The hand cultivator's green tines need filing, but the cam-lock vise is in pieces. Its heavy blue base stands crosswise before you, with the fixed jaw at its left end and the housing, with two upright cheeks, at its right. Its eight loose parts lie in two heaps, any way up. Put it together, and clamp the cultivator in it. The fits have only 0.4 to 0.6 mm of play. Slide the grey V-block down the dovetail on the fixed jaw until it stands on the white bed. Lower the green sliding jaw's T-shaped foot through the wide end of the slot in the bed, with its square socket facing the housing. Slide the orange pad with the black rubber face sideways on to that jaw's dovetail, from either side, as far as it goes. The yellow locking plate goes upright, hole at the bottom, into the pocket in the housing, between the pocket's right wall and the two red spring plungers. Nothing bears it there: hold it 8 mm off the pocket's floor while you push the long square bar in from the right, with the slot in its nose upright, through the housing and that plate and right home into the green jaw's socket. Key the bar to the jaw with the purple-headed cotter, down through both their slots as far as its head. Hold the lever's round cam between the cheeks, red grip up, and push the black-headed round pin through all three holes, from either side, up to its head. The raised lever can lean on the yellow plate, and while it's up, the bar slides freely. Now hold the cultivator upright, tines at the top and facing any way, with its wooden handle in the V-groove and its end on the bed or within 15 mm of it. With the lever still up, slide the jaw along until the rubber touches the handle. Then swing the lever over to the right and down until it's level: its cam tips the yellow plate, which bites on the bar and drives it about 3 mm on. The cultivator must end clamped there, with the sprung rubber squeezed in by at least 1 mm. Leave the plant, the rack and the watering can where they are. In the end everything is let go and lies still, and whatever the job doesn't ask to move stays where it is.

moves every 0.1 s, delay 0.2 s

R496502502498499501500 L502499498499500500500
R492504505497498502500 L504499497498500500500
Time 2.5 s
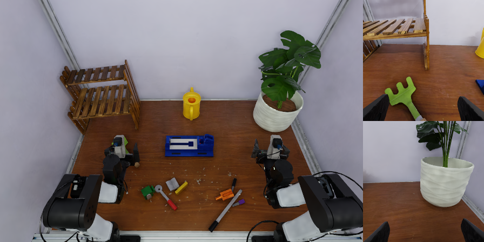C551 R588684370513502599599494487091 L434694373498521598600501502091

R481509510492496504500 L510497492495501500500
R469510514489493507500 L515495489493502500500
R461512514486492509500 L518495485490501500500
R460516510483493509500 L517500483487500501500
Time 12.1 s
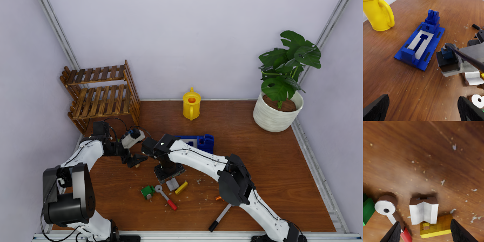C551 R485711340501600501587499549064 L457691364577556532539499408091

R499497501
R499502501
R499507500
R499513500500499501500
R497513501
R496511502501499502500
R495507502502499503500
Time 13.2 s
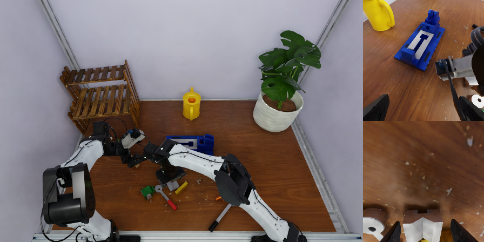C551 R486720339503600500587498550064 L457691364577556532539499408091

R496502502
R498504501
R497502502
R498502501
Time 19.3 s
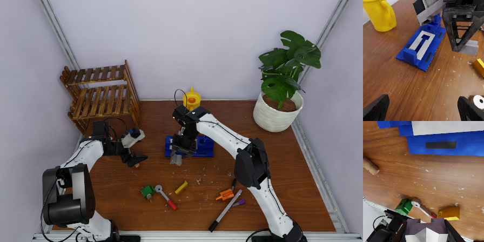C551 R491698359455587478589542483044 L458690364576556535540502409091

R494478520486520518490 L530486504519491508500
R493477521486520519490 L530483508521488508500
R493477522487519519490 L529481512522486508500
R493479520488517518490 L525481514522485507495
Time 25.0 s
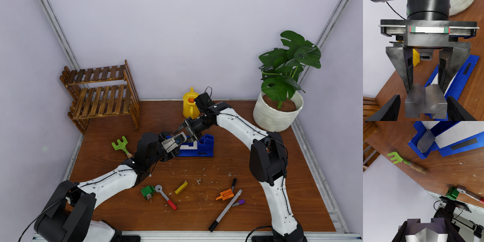C551 R490686373420559485553554435044 L491680370555538574552554434043

L498499501500499500460
L498499501500499500460
L498499501
L498499501
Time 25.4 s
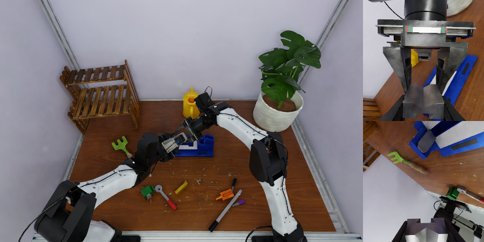C551 R491686373421559485553554435044 L491680370555538574552554434043

hold
hold
R500500500500500500514
R500500500500500500513
R500501500500500500512
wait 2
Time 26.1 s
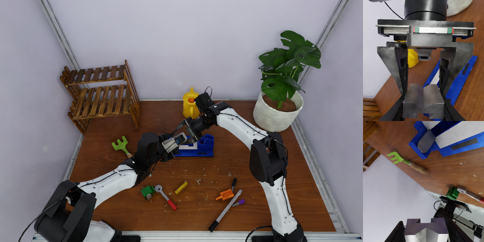C551 R491686373421559485553554435056 L491680370555538574552554434043

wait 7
R503497502
R506495502
R513490503
R520485504502499500500
R525484503506497500500
R526483501510495500500
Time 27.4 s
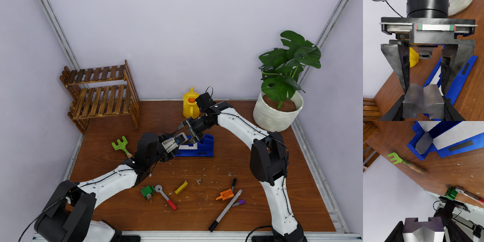C551 R493686373421559484553554435056 L491680370555538574552554434043

R525488497515491499500 L500501502499501502490
R525496493519489498500 L500502503497502503490
R525506492521488497500 L500505506492505506490
R526510493522487496500 L499510508487507510490
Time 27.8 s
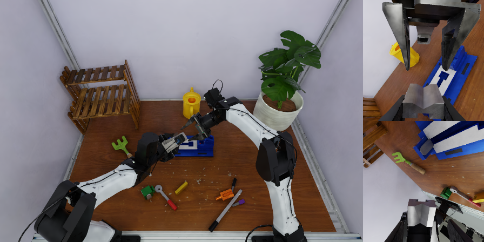C551 R501681374421561488556561444056 L492680370555539574552554433043

R524509497525487496500 L498519509481510513490
R524507500527486497500 L497529506477512516490
R523506500528486497500 L496536502473514517490
R523505501528486498500 L496539498471515518490
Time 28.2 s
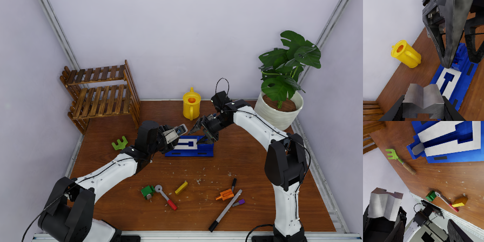C551 R510683370426566492565568466056 L491676377555549568545551427043

R523506502528486498500 L496538495471516518490
R523506502528486498500 L495537493470516517490
R522506503528486498500 L494536491470516517490
R522505503528486498500 L493536490469516516490
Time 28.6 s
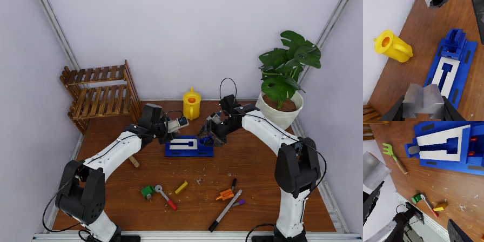C551 R518685368428569499569572492056 L491680383552569550529541414043

R521505503529486497500 L492535487469515516490
R522504503529486497500 L492534485469515516490
R522504504529486497500 L491533482470514515490
R522504505528486498500 L490531480471513513490
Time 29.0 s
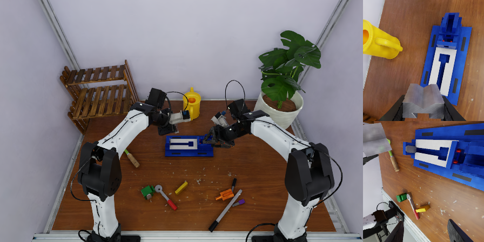C551 R525686367429570506570569516056 L491683388546583532516528405043

R521505504528486498500 L488532476473510511490
R521505503528486498500 L487532475476508510490
R521505503528486497500 L488530474479506508490
R521503504528486497500 L490527477483504506490
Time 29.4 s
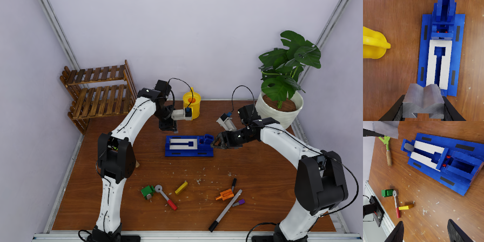C551 R533688365430570514568561541056 L490687391539591515504514401043

R520503504528485497500 L491522480487503504490
R520503503528485498500 L493519483489502503490
R520503502528485498500 L494518485490502502490
R519502500528484499500 L494518485490502502490
